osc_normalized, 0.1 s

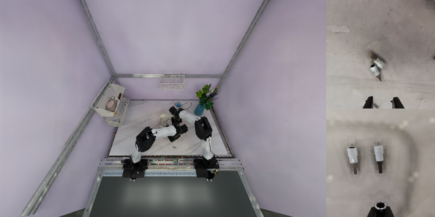R 382 -74 48, 18 -4 -98, 3 -100 5, 10. L 203 -23 68, 15 6 -99, 52 -85 3, 22. Camera -127 70 919, 63 0 -77, 0 -100 0

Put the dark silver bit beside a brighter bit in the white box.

[0.000, 0.000, -0.016, 0.000, 0.000, 0.000, 1.00, -0.004, -0.013, -0.014, -0.003, -0.002, 0.020, 0.49]
